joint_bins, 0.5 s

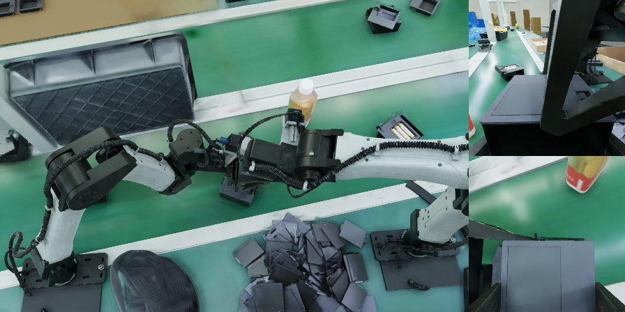R joints 74 97 81 -62 29 80, 179 -106 153, 52 4 -85, -13 -98 -12, 81. L joints -57 126 57 70 42 -1, 189 -75 118, -15 -99 -1, -99 15 1, 83. Camera -148 7 884, 43 -1 -90, -7 -100 -2

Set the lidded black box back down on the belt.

128 129 129 127 128 128 185 128 128 128 128 128 128 255
